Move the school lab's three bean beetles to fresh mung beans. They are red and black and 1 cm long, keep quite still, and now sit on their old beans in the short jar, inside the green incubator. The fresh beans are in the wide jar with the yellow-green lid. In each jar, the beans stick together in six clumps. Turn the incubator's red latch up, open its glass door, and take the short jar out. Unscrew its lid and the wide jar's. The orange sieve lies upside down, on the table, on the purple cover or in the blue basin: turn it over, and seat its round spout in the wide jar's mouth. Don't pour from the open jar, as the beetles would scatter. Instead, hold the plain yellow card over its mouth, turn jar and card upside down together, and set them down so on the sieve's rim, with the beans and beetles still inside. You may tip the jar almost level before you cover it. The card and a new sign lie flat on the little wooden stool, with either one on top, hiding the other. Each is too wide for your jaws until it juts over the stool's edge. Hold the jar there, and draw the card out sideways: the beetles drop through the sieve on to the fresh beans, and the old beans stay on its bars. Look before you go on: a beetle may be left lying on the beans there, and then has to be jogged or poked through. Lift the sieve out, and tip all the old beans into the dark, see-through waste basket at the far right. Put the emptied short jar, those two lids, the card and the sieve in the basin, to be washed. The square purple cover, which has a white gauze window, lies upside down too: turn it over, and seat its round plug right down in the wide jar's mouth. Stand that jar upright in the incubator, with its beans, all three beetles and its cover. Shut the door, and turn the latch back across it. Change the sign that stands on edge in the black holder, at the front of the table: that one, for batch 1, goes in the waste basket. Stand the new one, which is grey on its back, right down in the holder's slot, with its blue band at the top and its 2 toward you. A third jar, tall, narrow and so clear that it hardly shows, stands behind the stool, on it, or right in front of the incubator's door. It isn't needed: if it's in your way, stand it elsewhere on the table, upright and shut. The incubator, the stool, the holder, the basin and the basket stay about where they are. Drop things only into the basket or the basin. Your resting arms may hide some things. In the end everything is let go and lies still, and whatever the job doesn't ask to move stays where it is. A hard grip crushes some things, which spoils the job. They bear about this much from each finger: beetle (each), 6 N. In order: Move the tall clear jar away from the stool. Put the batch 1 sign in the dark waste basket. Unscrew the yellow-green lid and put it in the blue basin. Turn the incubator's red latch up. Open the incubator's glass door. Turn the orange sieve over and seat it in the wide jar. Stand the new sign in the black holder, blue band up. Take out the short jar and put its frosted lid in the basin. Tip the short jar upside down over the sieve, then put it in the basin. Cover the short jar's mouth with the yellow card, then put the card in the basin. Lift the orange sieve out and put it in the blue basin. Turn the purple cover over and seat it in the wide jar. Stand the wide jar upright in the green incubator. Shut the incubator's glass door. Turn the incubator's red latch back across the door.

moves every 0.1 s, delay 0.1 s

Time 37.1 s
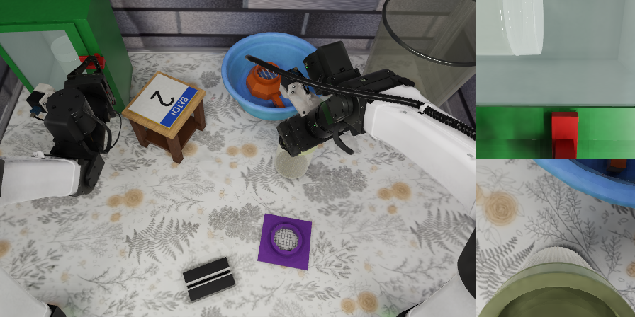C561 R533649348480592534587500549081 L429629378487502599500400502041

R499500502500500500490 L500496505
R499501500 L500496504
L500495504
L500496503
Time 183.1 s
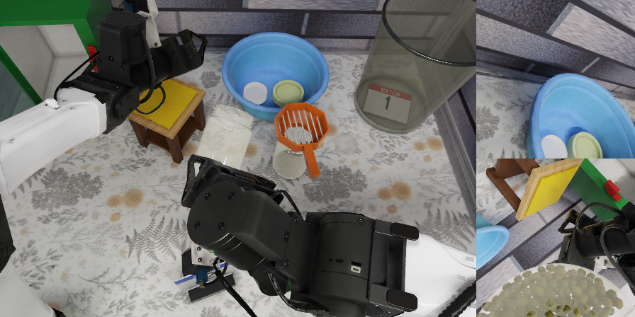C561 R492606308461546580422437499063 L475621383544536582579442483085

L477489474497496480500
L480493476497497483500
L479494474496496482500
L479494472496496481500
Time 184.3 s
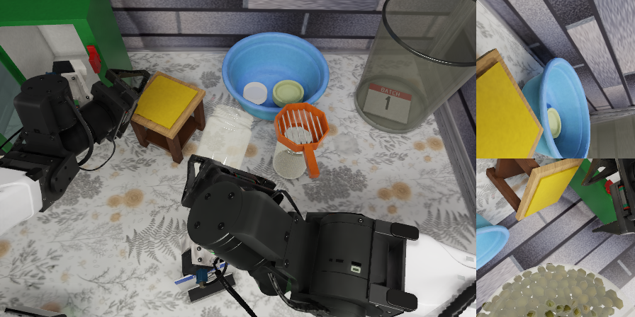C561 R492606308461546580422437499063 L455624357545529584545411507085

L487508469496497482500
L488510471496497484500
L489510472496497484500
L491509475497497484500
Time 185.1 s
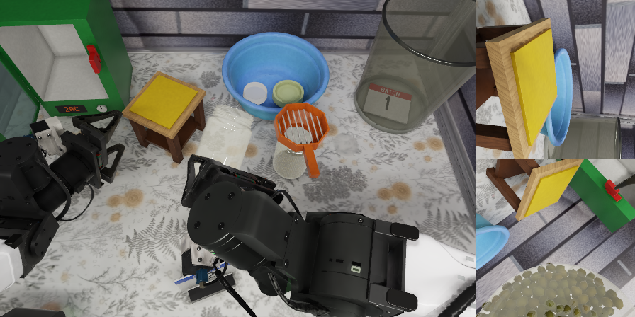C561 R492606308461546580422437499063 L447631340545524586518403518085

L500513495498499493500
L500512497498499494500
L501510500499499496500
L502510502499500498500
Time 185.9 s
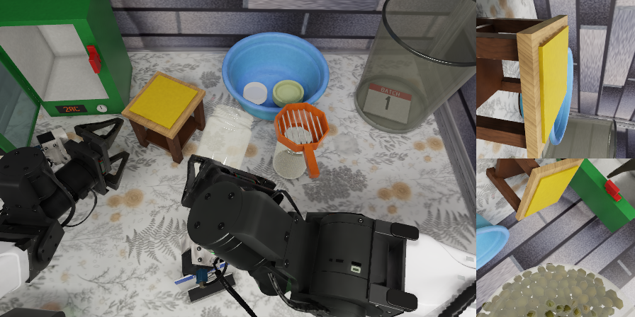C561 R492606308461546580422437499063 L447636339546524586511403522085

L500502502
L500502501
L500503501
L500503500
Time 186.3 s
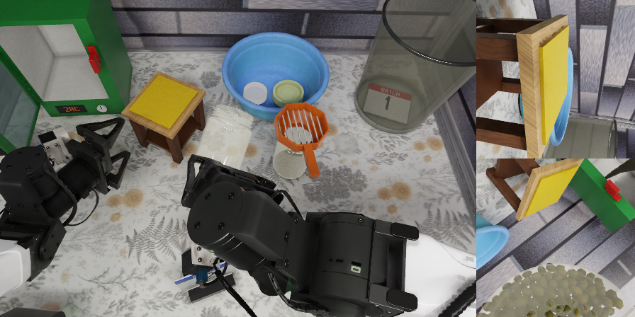C561 R492606308461546580422437499063 L448636340546524586511403521085

L500503500
L500503499
L500503499
L500503499
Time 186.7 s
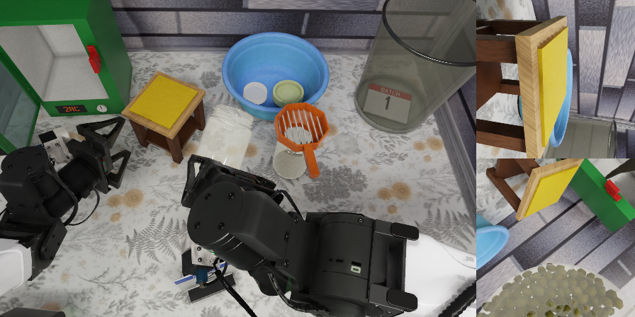C561 R492606308461546580422437499063 L448636340545523586511403521085

hold
hold
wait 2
L504497507507499498466
L507494514514499496466
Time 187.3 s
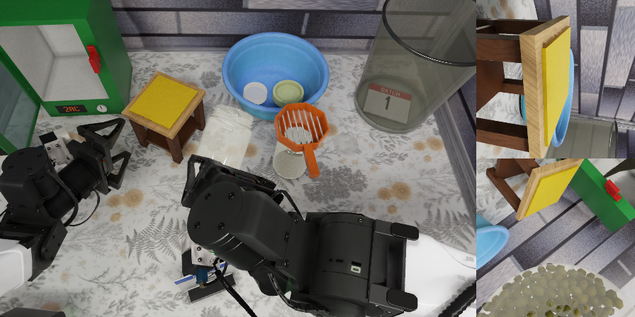C561 R492606308461546580422437499063 L448637340545523586511403521078

L512501524515499494480
L515499531517498493500
L514491531518498493500
L515484535516498495500
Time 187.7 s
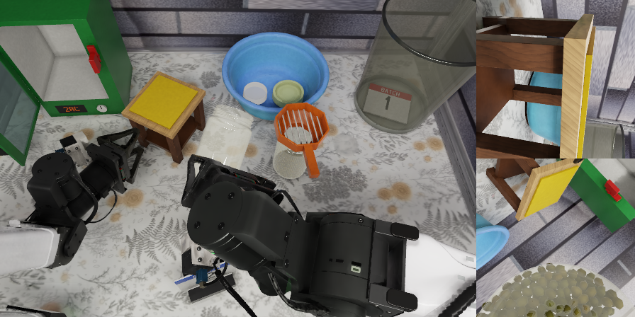C561 R492606308461546580422437499063 L452648345546521586508402519051

L515478540514498496500
L516482540509499498500
L516494538504499499500
L516505536
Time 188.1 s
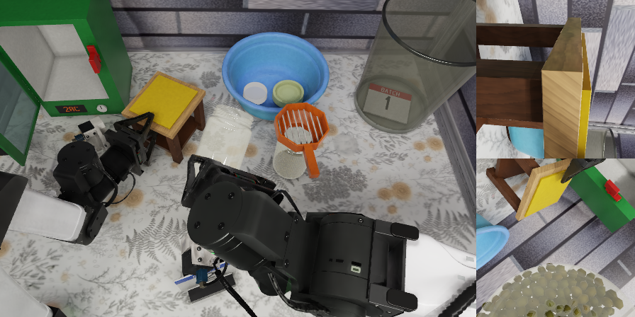C561 R492606308461546580422437499063 L458646356546511588505401510051

L512522526496499501500
L507535514492499502500
L501530505492499502500
L500526502492499502500
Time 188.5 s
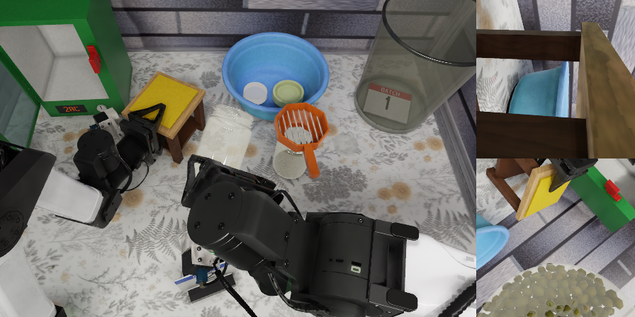C561 R492606308461546580422437499063 L462649364546511588505401510051

L499527500491500502500
L494526490490501502500
L489525481490501502500
L486526471490501503500
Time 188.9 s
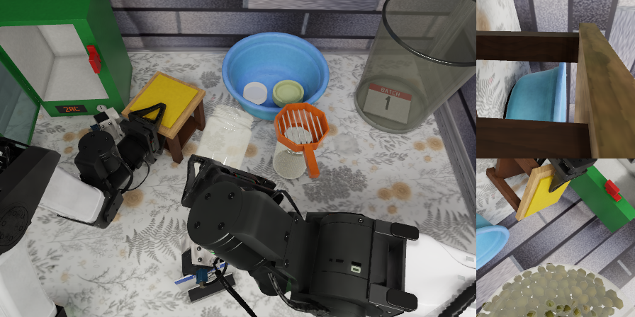C561 R492606308461546580422437499063 L462649363546509588504400508051

L483526466489501503500
L485526470489501503500
L487527475489501503500
L491527483488501504500
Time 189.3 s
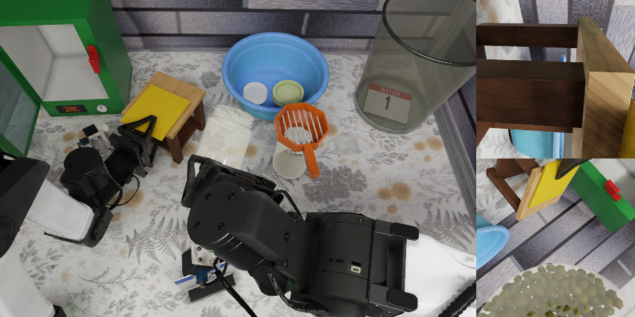C561 R492606308461546580422437499063 L458649355546509588504400508052

L494527489487501504500
L497509496492501503500
L499491501497501502500
L499486502499501502500
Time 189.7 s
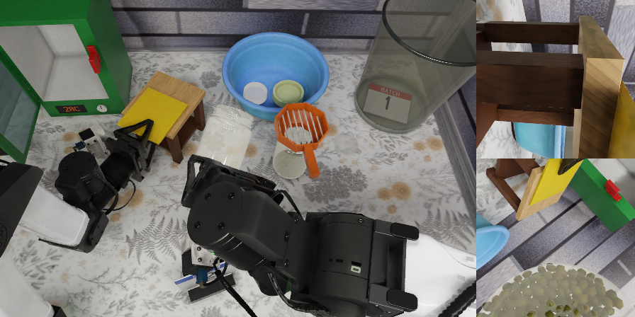C561 R492606308461546580422437499063 L457649353546511588504401510052

L499481504502501502500
L497482499506502505500
L495483494509502508500
L493485488511503511500
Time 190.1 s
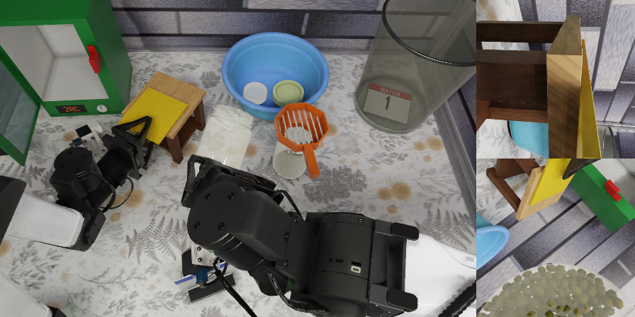C561 R492606308461546580422437499063 L456646353546511588506401509051

L492487484511503512500
L493486485511503511500
L495484488511502509500
L496485490511502508500
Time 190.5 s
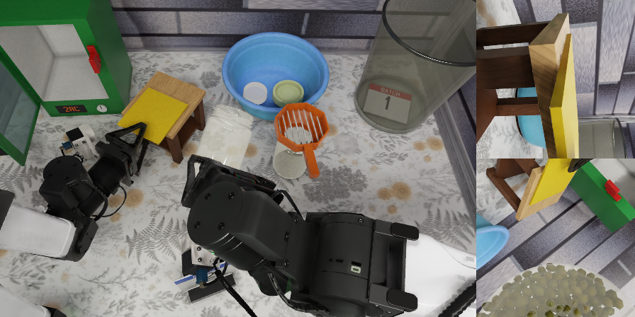C561 R492606308461546580422437499063 L454645348546510588515401503051

L497486493509502507500
L495488494508501506500
L495488494507501505500
L494491493506500504500
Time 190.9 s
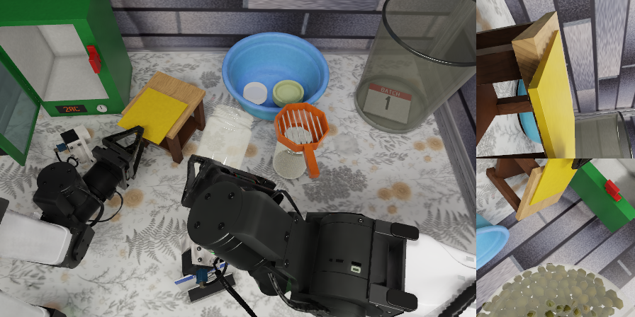C561 R492606308461546580422437499063 L453644346546508588521402498051

L496492495505500503500
L497491497505501502500
L498489500505501502500
L498489500504501502500
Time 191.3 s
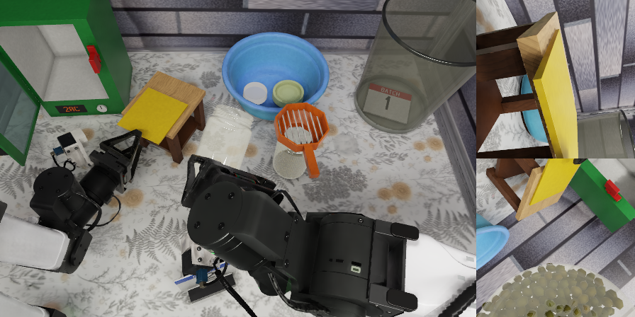C561 R492606308461546580422437499063 L452644344546508589522403497051

L499490500504501502500
L499491500504501501500
L500496500
hold
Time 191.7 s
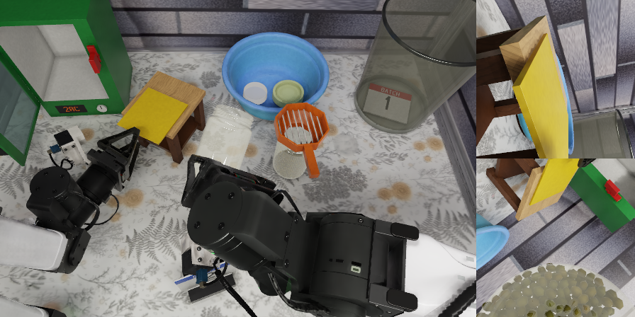C561 R492606308461546580422437499063 L451642344546506589523403494051

hold
hold
hold
hold
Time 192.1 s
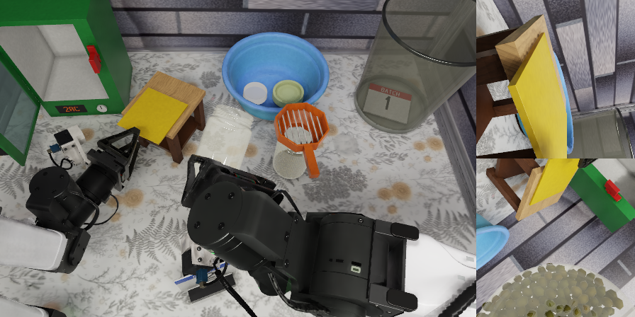C561 R492606308461546580422437499063 L451642344547505588524403493051

hold
hold
hold
hold
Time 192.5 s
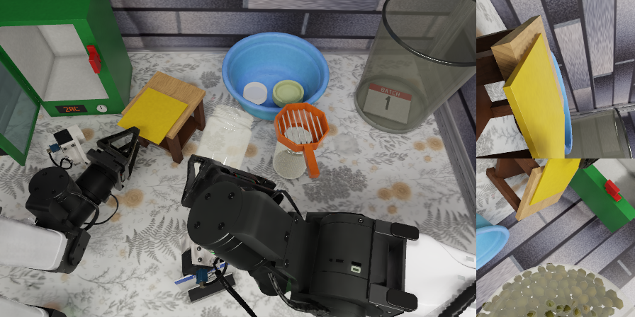C561 R492606308461546580422437499063 L451641344547504588523403493051

L499502502498500497479
L500503502497500493479
L500503504496500489488
L500502505495500486500
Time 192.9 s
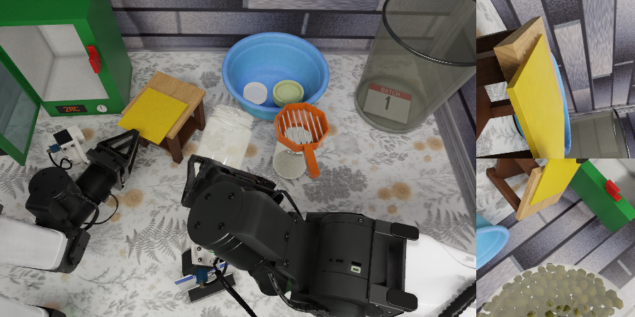C561 R492606308461546580422437499063 L451642344546504588521402494031

L500499506496500484500
L500497507496500483500
L501498508497500486500
L502498509498499488500
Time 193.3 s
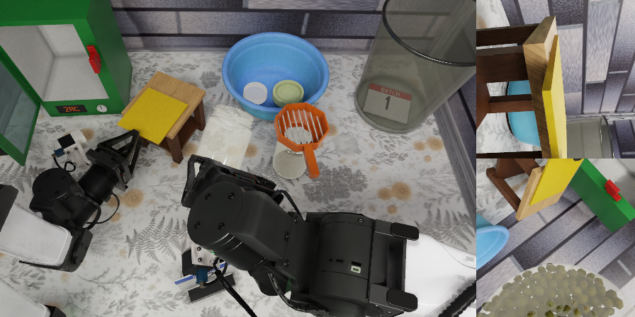C561 R492606308461546580422437499063 L451644345546503588509400499031

L502498509498499491500
L503498508499500494500
L504497508500500497500
L503499506
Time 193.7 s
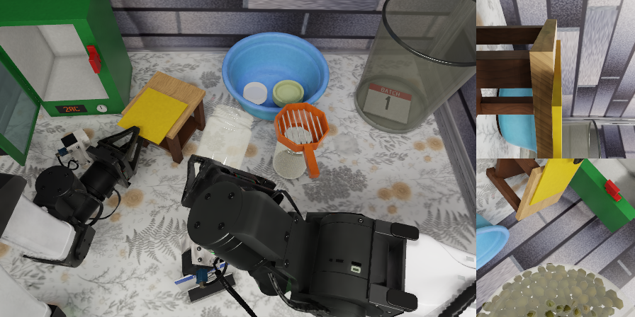C561 R492606308461546580422437499063 L451644347546501589501400501031

L502501504
L502502502
L502502502
L502502502
L502502502
L502502502
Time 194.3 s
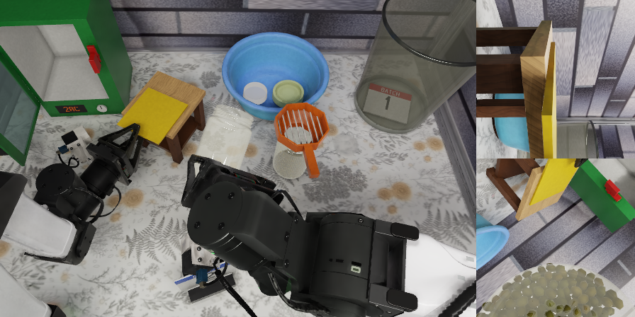C561 R492606308461546580422437499063 L452643348547500588501400500031

L501502502
L500502501
L499503501
L500503500
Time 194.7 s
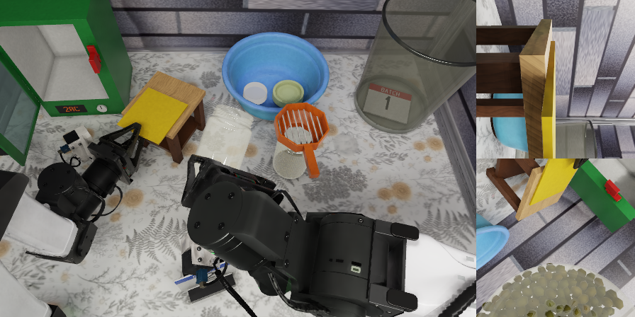C561 R492606308461546580422437499063 L452643349547500588500400500031

L500502500
hold
hold
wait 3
R501498501500498502490 L500499500500500500469
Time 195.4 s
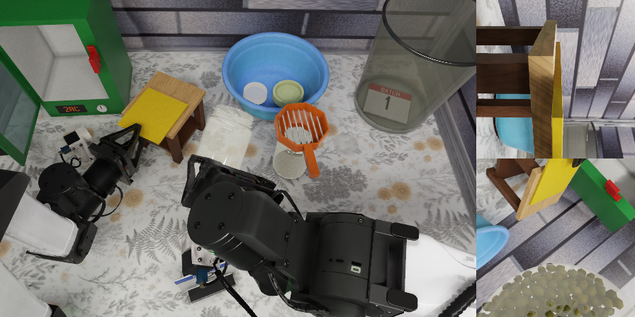C561 R492606308461546580422437499063 L452644349546501589500400501031

R502497502501496505490 L500499500500500500469
R507496503501495509490 L500499500500500500487
R510495505502494512490
R512493507503494514490
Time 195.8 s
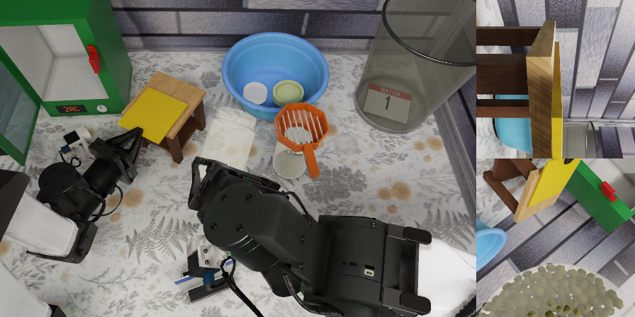C561 R494606308457545579425434496063 L452643349546501589500400501004

R511492507504493515490
R510492506504492515490 L500497498499500501498
R510491506504492515490 L499494496
R510490506504491516490 L500486493500502503498
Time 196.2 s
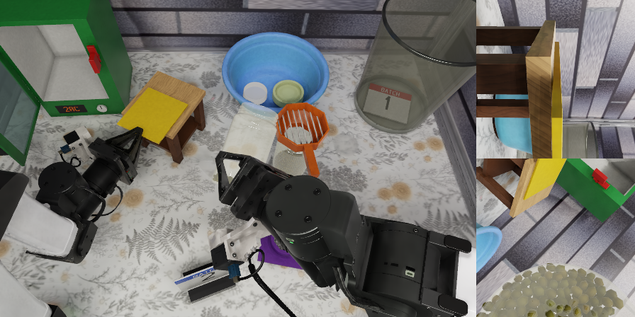C561 R501606310449537578433426492063 L452643349546502589500400502004

R510490505504491516490 L500479490502504506498
R510490505504491516490 L509471493508508510498
R509490504505490516490 L518469497513511513498
R507490502505489515490 L525476506514513516498
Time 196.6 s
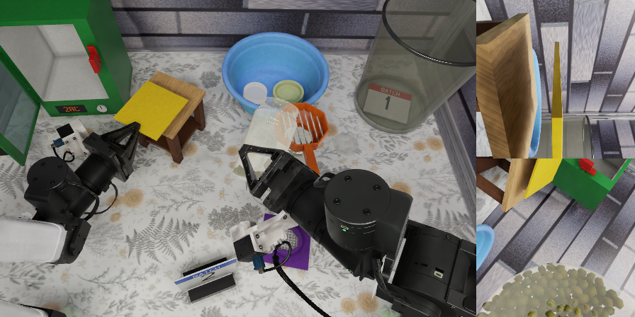C561 R508606313442528577444418489063 L453636347549500587505400498004

R506490501505487514490 L530479512516514518498
R502488499505485512490 L533476511519515519498
R501488498506483510490 L534477510520515519498
R499489496506481509490 L533479508520514518498
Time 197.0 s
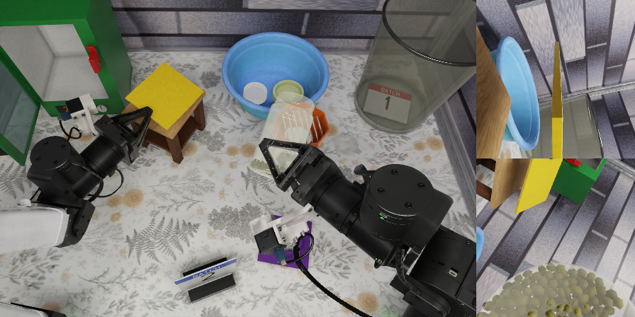C561 R514606315435520573455412484063 L461628351559497580518403483004

R499490495506480508490 L532478508521514518498
R498490494506480507490 L532477506522514517498
R498490493507480507490 L532477505523514516498
R499491493507480507490 L533477504523514516498
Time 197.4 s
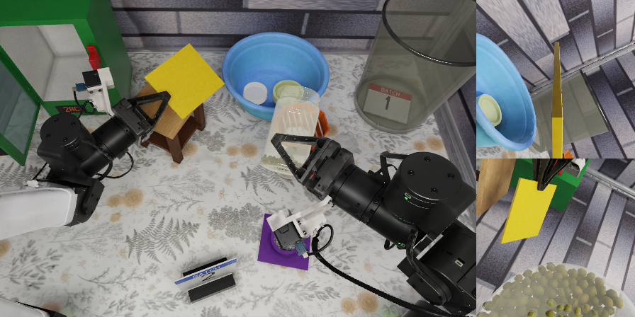C561 R517605317425513565463410476063 L470621354570493571529412462004

R500493493506480507490 L533478505524514515498
R501492494506480508490 L533478506525514514498
R501492494505480508490 L533480507525514513498
R504492497504480508490 L533482507525514512498
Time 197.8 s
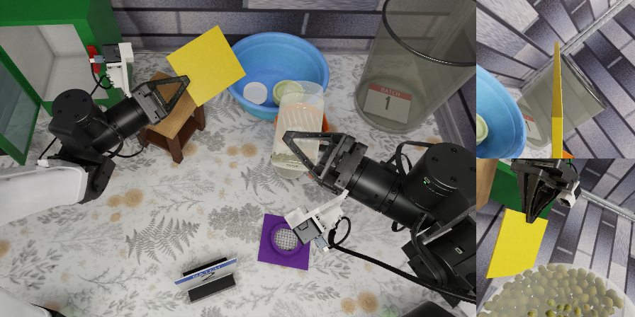C561 R519603318417506555473409468063 L480613357580488560534427441004

R507490500504481509490 L533482506525515512498
R510490504503482510490 L532482505525514511498
R512492507502483510490 L532484504526514510498
R513492509502484509490 L531486502526514509498
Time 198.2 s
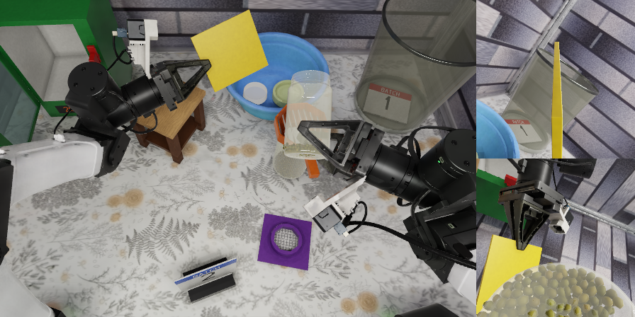C561 R523602321411497545485408464063 L490607360588485545531446422004

R514490510502486508490 L530488501526514509498
R511491507502489507490 L528487499527513507498
R508491505502491505490 L527484498528512505498
R504491502502494503490 L527484497529511503498
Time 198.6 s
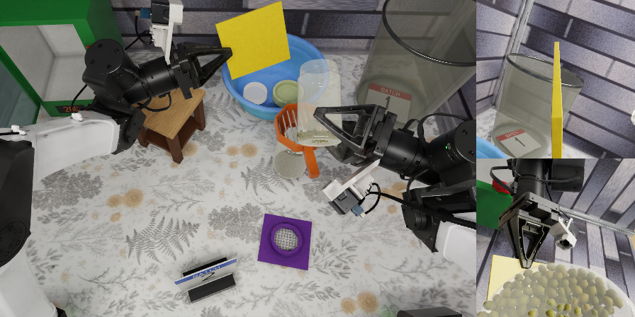C561 R528602327407490536496406465063 L499601361594482529523468408004

R502493501501497501490 L526483495530510501498
R501494501 L525483493531510499498
R501496502 L524483492531510498498
R502496502 L523486491531509497498
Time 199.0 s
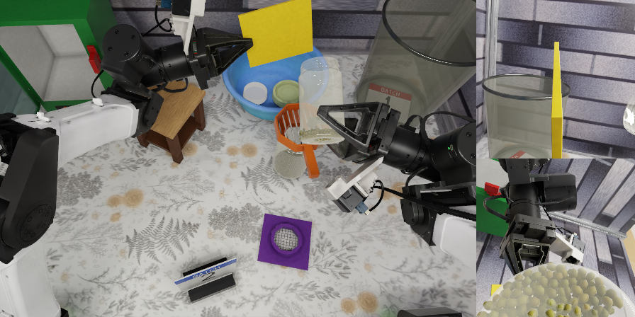C561 R528601327406488534499407464063 L507596361596478514513493401004

R502496502 L522489490530509497498
R501496503 L520493489529508497498
R501497503 L518496489527507497498
R501500502 L513500491521505498498
